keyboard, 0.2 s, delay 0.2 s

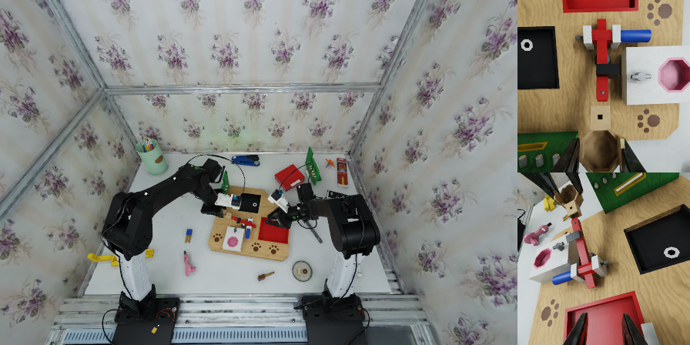R 45 825 441, -86 50 5, 29 40 87, 30. L -145 785 450, 33 94 -5, -16 0 -99, 34. Camera 887, 0 77 64, 100 0 0

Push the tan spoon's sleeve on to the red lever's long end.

R> x1 L> d1 f2 s2 x34
